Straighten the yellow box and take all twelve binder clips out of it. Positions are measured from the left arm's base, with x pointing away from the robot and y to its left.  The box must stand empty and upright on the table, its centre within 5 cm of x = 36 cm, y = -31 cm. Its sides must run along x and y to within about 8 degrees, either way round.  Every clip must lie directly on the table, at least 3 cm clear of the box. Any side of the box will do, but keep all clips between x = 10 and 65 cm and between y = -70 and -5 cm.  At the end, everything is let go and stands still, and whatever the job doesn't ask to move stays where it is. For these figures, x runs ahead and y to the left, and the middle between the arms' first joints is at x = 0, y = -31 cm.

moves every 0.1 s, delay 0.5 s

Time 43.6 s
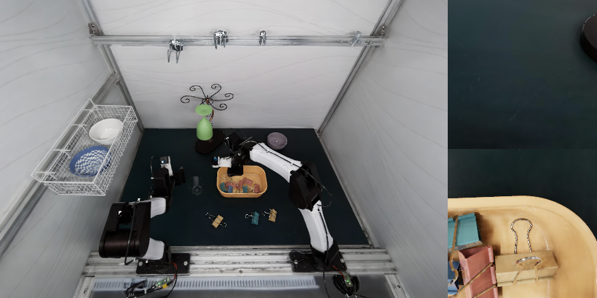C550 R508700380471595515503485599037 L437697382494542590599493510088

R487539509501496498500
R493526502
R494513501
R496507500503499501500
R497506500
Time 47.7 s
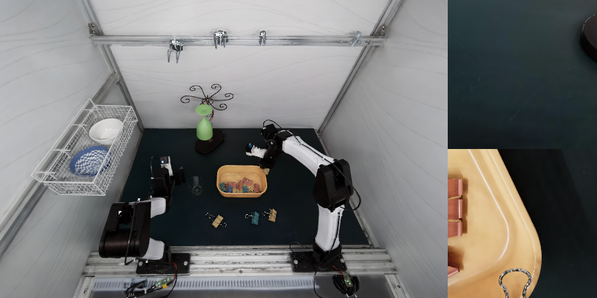C550 R552696387484597518547491588017 L437697382494542590599493510088

R541542517505517504490
R517545514505509503490
R503544513504504503490
R499533512504503503490
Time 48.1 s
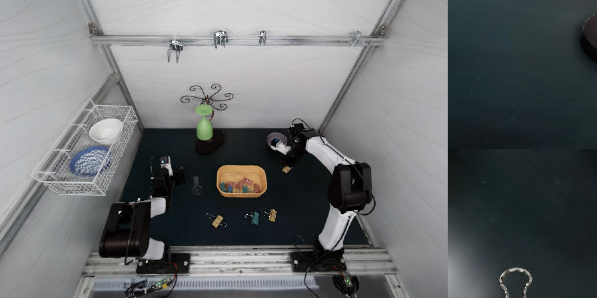C550 R580697391489597524574492567017 L437697382494542590599493510088

R499523511505503503490
R498514509504502503518
R498509507503502503518
R498507506502502503516
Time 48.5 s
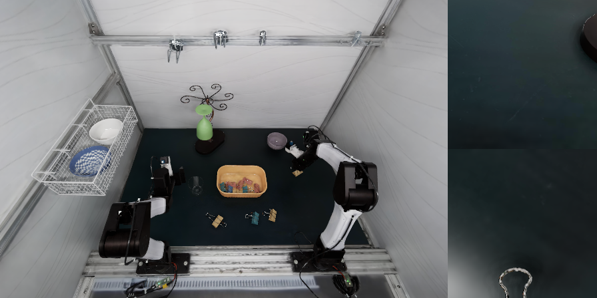C550 R595708391493596526584492553017 L437697382494542590599493510088

R498507504501502503500
R498507503501502503500
R498507503500502503500
R498507502500502503500
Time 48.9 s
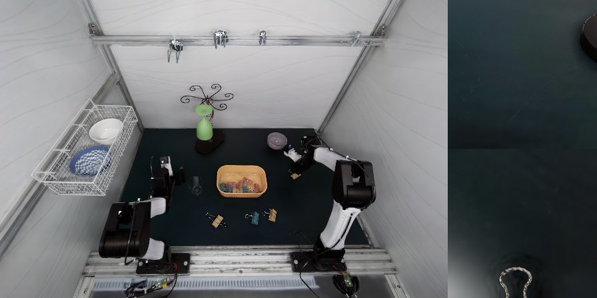C550 R595714392493596529584491553025 L437697382494542590599493510088

R497506502
R497505501
R498504500
R499503500
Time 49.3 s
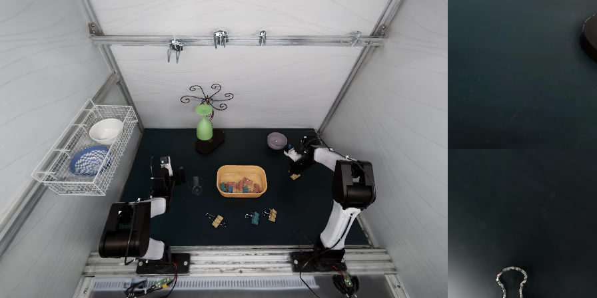C550 R595714393493595530585490552033 L437697382494542590599493510088

hold
hold
hold
hold
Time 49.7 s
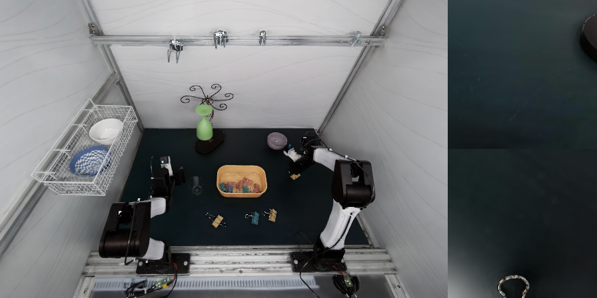C550 R594715394491595530585491551033 L437697382494542590599493510088

R502480493
R503461487
R488439484498506501500
R475420487498512502500
R451432490495524504500
R432458483489533505500
